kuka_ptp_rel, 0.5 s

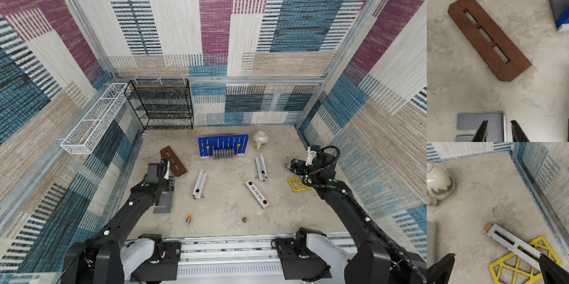R joints -13 62 37 -14 3 3, 324 -388 152, 74 -22 -63, -29 -96 0, 92. L joints -4 67 34 -23 -1 -3, 291 285 83, 56 -2 -83, -3 -100 1, 28. Camera -46 56 799, 63 -1 -77, -3 -100 -1

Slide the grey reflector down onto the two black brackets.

R: PTP_REL {A1 -4.34, A2 6.18, A3 8.94, A4 -12.46, A5 -1.33, A6 -0.75}
L: PTP_REL {A1 -2.40, A2 1.16, A3 1.89, A4 -10.36, A5 -0.62, A6 -2.41}
L: GRIP(27.1)
